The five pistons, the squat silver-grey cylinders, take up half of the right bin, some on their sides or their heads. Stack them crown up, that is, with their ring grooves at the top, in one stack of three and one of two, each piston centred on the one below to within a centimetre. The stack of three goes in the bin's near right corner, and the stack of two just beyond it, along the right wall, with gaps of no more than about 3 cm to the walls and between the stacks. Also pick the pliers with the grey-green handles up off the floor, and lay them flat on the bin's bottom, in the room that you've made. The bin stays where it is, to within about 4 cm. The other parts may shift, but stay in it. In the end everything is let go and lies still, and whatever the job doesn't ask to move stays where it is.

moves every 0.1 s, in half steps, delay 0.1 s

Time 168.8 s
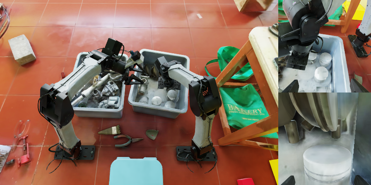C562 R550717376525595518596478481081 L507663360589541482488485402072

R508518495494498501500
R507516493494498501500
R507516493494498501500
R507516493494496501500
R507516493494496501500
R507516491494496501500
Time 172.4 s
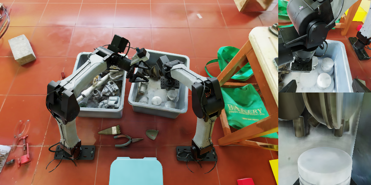C562 R549710375516596522599485494056 L515662361589540478483485403078

R477390508527456534490 L518498504
R477398508527454534490 L509490511
R474398504529452534490 L505488512504500496500
R474394500531450535490 L505490512
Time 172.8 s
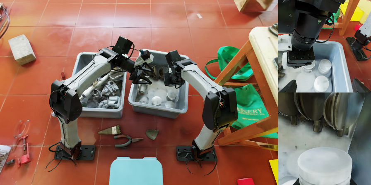C562 R548698375498595531599498512056 L517662360588541477482484403078

R474390498533448535490 L503490510
R474386496535448537490 L503490510
R473388492535448537490 L503490510
R471388485533446537490 L505490510
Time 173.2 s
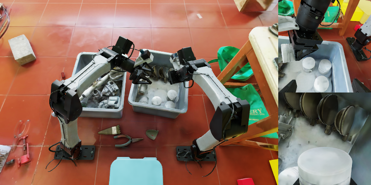C562 R549686373477590538594510532056 L517662360588541477482484403078

R468388479533446537490 L505490510
R463388471533444537490 L503490510
R459384466536444539490 L503490512504500496500
R450378460538444541490 L503490512504500496500
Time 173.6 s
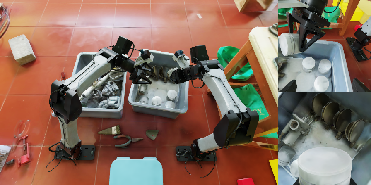C562 R548678370460583539585519549056 L517662360588541477482484403078

R446374457540444541490 L505490510504500496500
R436378454542444540490 L505490510504500496500
R429384450542444540490 L505490510504500496500
R419398449540446543490 L503490510504500496500
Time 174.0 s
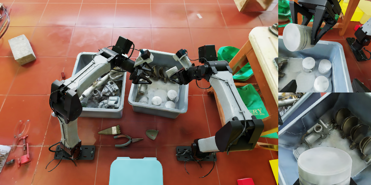C562 R543667364437570535566524571056 L517662361588540477482483403078

R413412451538446543490 L503492510504500496500
R416446457538446543490 L503492508
R421474465538446543490 L505492508
R442496475538450541490 L505492508
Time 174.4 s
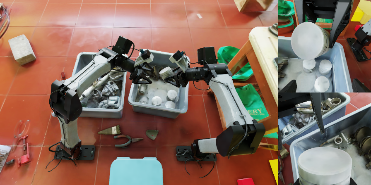C562 R534665359421556526546526585056 L518662361589540477482484403078

R461494485538456539490 L503492508
R471490495537460537490 L503492508
R478482498531468531490 L503494506
R484482495526476526490 L505494506
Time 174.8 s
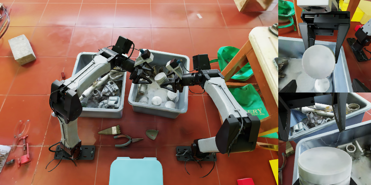C562 R530672358412545516529523593056 L518662361589540477482484403078

R483478493524482522490 L505494506
R485480491520484518490 L503494506
R487482493516486517490 L503494508
R488482495514488517490 L503494506
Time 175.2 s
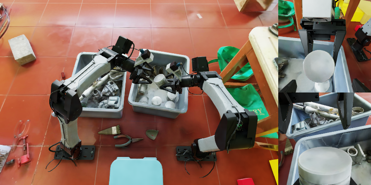C562 R530674358410542515524519595056 L518662361589540477482484403078

R490484495512490517490 L503494506
R489486493512490517490 L503494506
R490480495511490515490 L503494506
R490476495511490515490 L503494506
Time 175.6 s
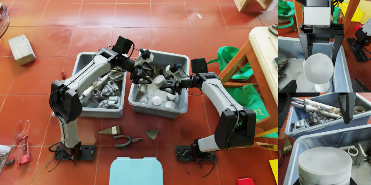C562 R530677357410541514523518596056 L518662361589540477482484403078

R490470495511490515490 L503494506
R490468495509492515490 L503494506
R489468493509492515490 L502496504
R489468493507492515490
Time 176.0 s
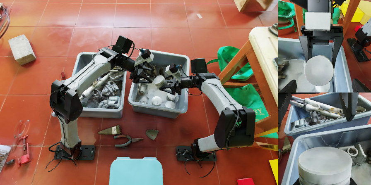C562 R529677358410541514523517596056 L518661361589540477482485403078

R489468493507492515490
R489468493507492515490
R491468493507492515490
R491468493507492515490
R491468491505492516490
R489470491505492514490
R489470491505492514490
R489470491505492514490
R489470491505492514490
R489470491505492514490
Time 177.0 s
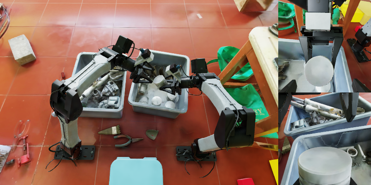C562 R529677358409540514522517596056 L518661361589539477481485403078

R491472493507492513490
R492476495507494511490
R494480497507496507490
R496484498505498506490
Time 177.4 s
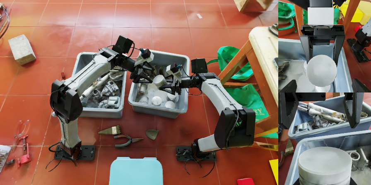C562 R529675357408536512519517597056 L518661361589539477481485403078

R498486496
R498488496
R498488496
R498488498
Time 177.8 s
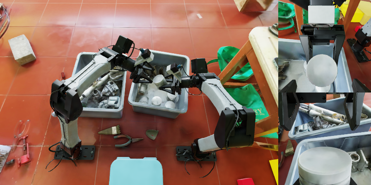C562 R528675357407535512519516597056 L518661361589539477481485403078

R498488498
R498488498
R498488498 L504508500497500492500
R498488498 L508518499497498484500
R498490498 L520524494495498486500
R500490498 L525510490499498490500
R500492498 L531478491507500489500
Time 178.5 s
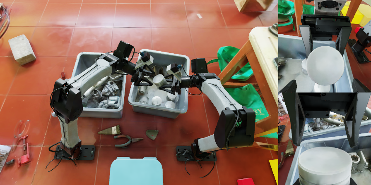C562 R528674357407534512518516597056 L519668362590536476482481403078

R500494498 L525476488507500493500
R500494498 L523488484
R500494498 L519494484
R500494498 L519498486
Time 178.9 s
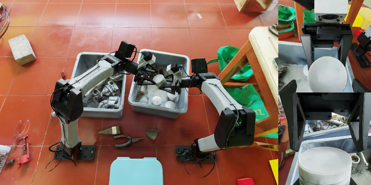C562 R528674357407534512518516597056 L523666362592532477481484403078

R500494498 L521502488
R500494498 L521508490
R500494498 L519510492
R500494498 L514512495
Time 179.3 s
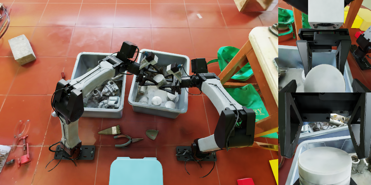C562 R528674357407534512518515597056 L526665360592531476480485403078

L510514497
L506516497
L506516497
L506516497
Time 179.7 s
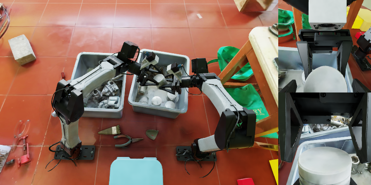C562 R528673357407534512518515597056 L526664360592531477480485403078

L506516495
L506516495
L506516495
L506516495
L506516495
L504514496
L502508500
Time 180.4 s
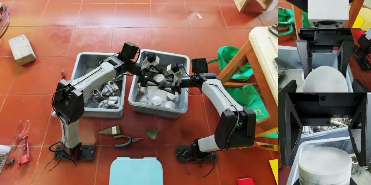C562 R528673357407534512518515597056 L527666360592532477481485403078

L498502502
hold
hold
L498500500500500500460
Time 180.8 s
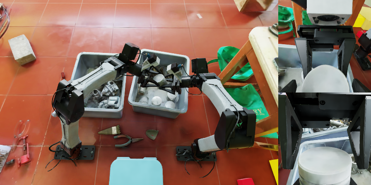C562 R528673357407534512518515597056 L527667360592533478482485403078

L498498500500500498460
L498500500500500500460
L498500502500500500460
L498500502500500500460
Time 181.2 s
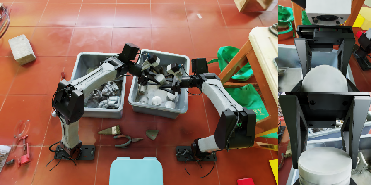C562 R528673357407534512518515597056 L527667359592533477482484403055

L498498502500500500460
R500502500500500500517
R500502500500500500517
R500502500500500500515
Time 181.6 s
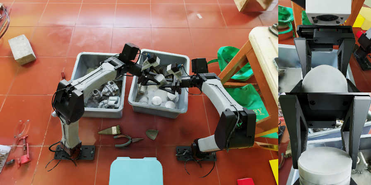C562 R528673357406533512518515597071 L527667360592533478482484403055

R502504500
R502506500 L500496500
R502506500 L500494498
R516502499 L502494498
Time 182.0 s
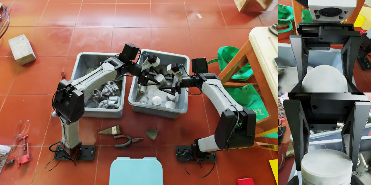C562 R528673357406533512518515597071 L527667360591534477482484403055

R532496495 L500494500
R557486487495506492500 L500494500
R573478482493510491500 L500494500
R554486479493506491500 L502494498
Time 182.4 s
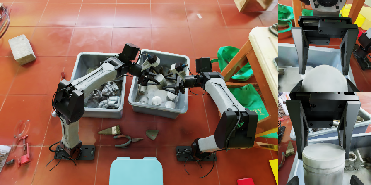C562 R534671357407533515521515597071 L527667360591534477482484403055

R544496454487514485500 L508504495500496504490
R542502434480522480500 L515514491501492510490
R549506419476534474500 L532532493500482522490
R555516417467542471500 L544544494499476532490
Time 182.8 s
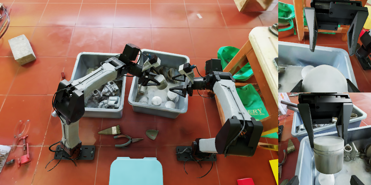C562 R542666350411538524531514594071 L529669359591538480486483402055

R553530419459544469500 L553550503499468538490
R553538421455546470500 L556552517502464540490
R554542425455546470500 L553548529506460542490
R554542425457544472500 L551544534508456541490
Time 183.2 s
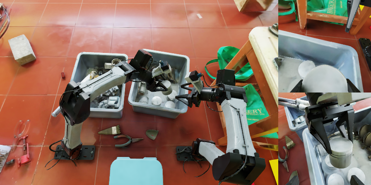C562 R549665338422551537552517584071 L538678357583555491501482402055

R539540446464532479500 L550544538512456541490
R527538467469520487500 L548546538513454539490
R517536482473512492500 L540548539515456537490
R515532491477508494500 L527544536515460533490
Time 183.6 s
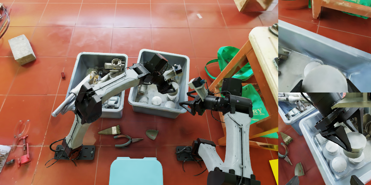C562 R552665332430558542562520576071 L548686360571570508521490403055

R514528495481506494500 L519536534514464527490
R512526495483506493500 L507518530512472519490
R512524497487506493500 L500512526509480511490
R512524497487506493500 L496508520507486505490
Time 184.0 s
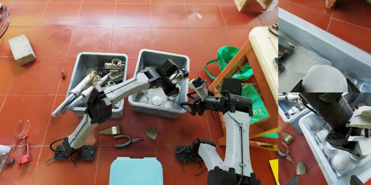C562 R552666331430559541562522575071 L551693362560578518533497406055

R512524497487504493500 L499506516506490501490
R512524497487504493500 L503508514506492499490
R512524497487504493500 L505514512506494499490
R510524497487504493500 L507518509506496497490
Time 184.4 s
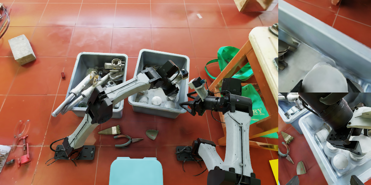C562 R552666331430559541562522575071 L550695363557579521536499407055

R510524497487504493500 L509516509506496497490
R512524497487504493500 L509510509506496497490
R512524497487504493500 L511500511506496495490
R510522497487504493500 L511496509506496495490
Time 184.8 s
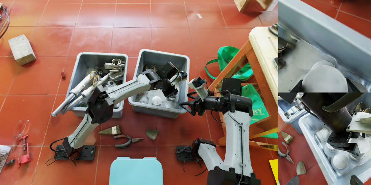C562 R553666331430559541563522575071 L550698363556580521536499407055

R510522497487504493500 L509496509506496495490
R510522497487504493500 L509498509506496495490
R512522497487504493500 L509498507506498495490
R512522497489504493500 L509496507506498495490
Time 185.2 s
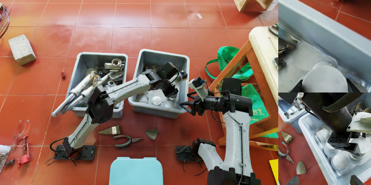C562 R553666331431559541563522575071 L550698363557579521536499407055

R510522497489504493500 L509494507506498495490
R510522495489504493500 L509492507506498495490
R510522497487504493500 L509492507506498495490
R512524497487504493500 L507494505
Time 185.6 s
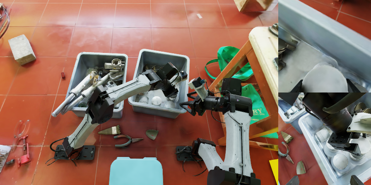C562 R553666331431560541563522575071 L551698364557579522537499407055

R510524497487504493500 L505494506
R510522497487504493500 L504494504
R510522497487504493500 L504492504
R512522497488504495500 L505492506
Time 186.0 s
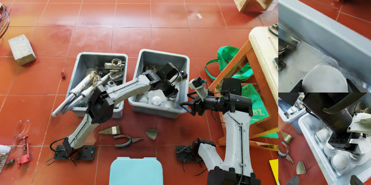C562 R553667331431560541563522575071 L551698364557579522537499407055

R512522497487504493500 L505492506
R510522497488504495500 L504490504
R510520497490504495500 L504490504
R510520497489504493500 L505490506
R510522497489504493500 L505490506
R510522497488504495500 L504490504
R510522497488504495500 L504490504
R510522497488504495500 L505490506
R510522497489504493500 L504490504
R510522497488504495500 L505490506
R508520497490504495500 L505490506
R508518497490504495500 L505490506
R508516497492504495500 L505490506
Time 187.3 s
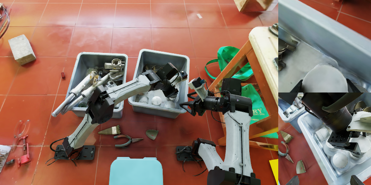C562 R553667331431561540563522574071 L551698364557579522537499407055

R508516497492502495500 L505490506
R506516497492502497500 L504490504
R506516497492502497500 L504492502
R506514497492502497500 L502494502
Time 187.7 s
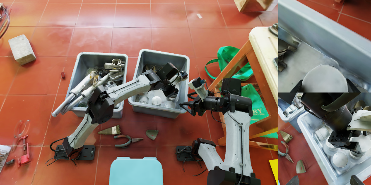C562 R553667331432561540563522574071 L551698364558578523537500407055

R506514497492502497500 L502494500
R506514497492502497500 L500496500
R506514497492502497500 L500496500
R506514497492502495500 L500500498
R506512497494502497500 L498502496
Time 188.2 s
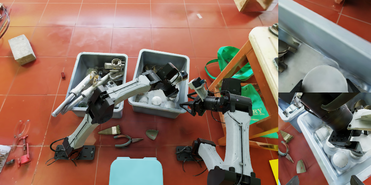C562 R553668331432562539564523573071 L551698364558578524537501407055

R504508498 L498508496
R504506498 L500508498
R504506498 L502502500
R504506498
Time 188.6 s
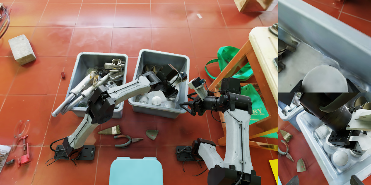C562 R553669331432562539564525573071 L551700364558578524537501407055

R502506498 L496502496
R502506498 L493502495
R502506498 L492504495
R502506498 L492502495
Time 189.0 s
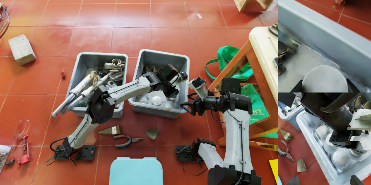C562 R554669331432562539564525573071 L552700365559577524537501407055

R502506498 L492502495
R502506498 L492502495
R502504500 L492502495
L491502493
L492502495
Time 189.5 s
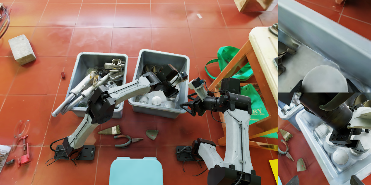C562 R554669331433563538564525572071 L552700365559577524537501407055

L492504495
L492502495
L492502495
L492502495
L492502495
L492504495
L492502495
L492502495
L492504495
L492504495
L492504495
L492502495
L492502495
L492502495
L492504495
L493500493
L495496490
L495496492
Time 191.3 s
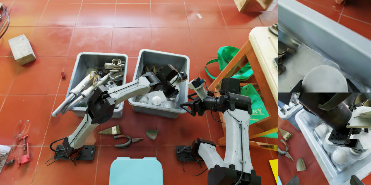C562 R554670331433563538564525572071 L552700365559577525537501407055

L495496492
L495496492
L495496492
L495496492
L495496494
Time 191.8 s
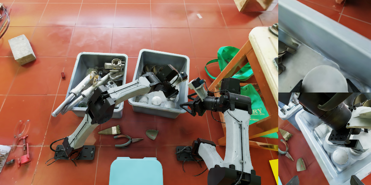C562 R554670331433563538564525572071 L552700364559577525537501407055

L498496496
L500496498
L500496500
L500496500
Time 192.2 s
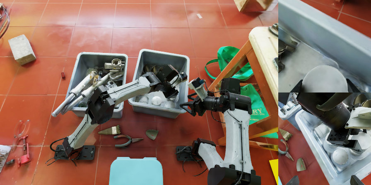C562 R554670331433563538564525572071 L551700364558578524537501407055

L502496500
L502496500
L502496502
L502496502
L502496502
L502496502
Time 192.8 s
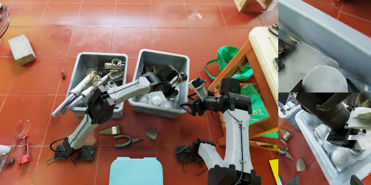C562 R554670331433563538564525572071 L551700363558578524537501407055

L502496502
L502496502
L502496502
L502496502
L502496502
L502496502
L502496502
L502496502
L502496502
L502496502500500500528
L502496502500500500528
L502496502500500500524
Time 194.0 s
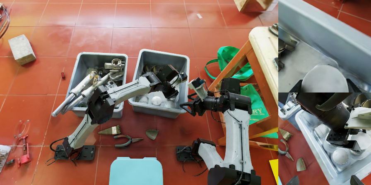C562 R554670331433563538564525572071 L550701363557579523537500407081

L508494505
L511492507504500496500
L511490509503500494500
L511482509503500494500
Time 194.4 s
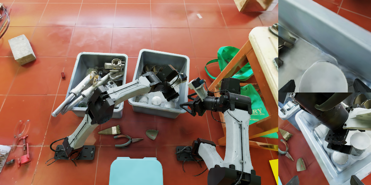C562 R554670331433563538564525572071 L550701362556580522537500407082

L511472509503500494500
L511446509503500494500
L511426509503500494500
L486422505504498496500
L460438500500494500500
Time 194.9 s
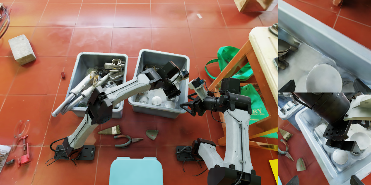C562 R554670331433563538564525572071 L551691363558578524537501407082

L447464495498494504500
R496504504498502496500 L433466494498492502500
R491508507495502492500 L424466501502492500500
R487512511493504491500 L410470506502488500500
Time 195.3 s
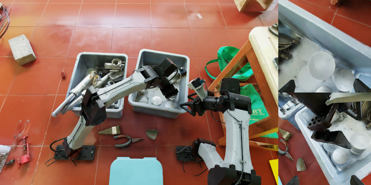C562 R553670331433564538565525572071 L544686359555580522538500407082

R495510512495504492500 L439472517504490496500
R494516521493508489500 L443472519505492493500
R486524525488510483500 L441476515506492495500
R477528530484510479500 L422484507504490498500
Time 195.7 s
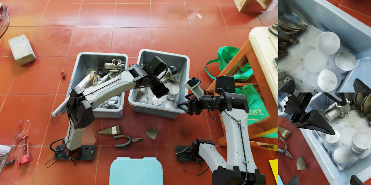C562 R551672332436569534565525571071 L531682357553582524542499409082

R491520529488514483500 L447478513506492495500
R495520535490518481500 L445474513507494493500
R491520535490518479500 L439476513508494495500
R481522538488514477500 L418486507504492498500
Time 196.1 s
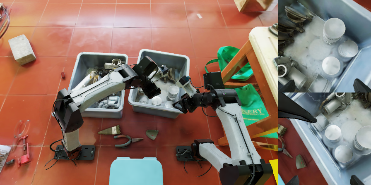C562 R546677334444578527569526567071 L519680356551582525546499411082

R491516533492514483500 L443484511506494495500
R493516535492516481500 L442482507506496495500
R489518533492516479500 L438486503504498498500
R479520536490514477500 L422490501502496500500
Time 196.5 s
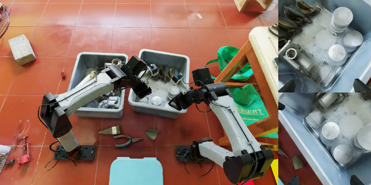C562 R543680338453586522574524563071 L508677355549582528550500414082

R489518529492512483500 L442490505
R491518531492514483500 L442490499502498498500
R487518531490514481500 L437494496500498500500
R477524532488512477500 L419496495
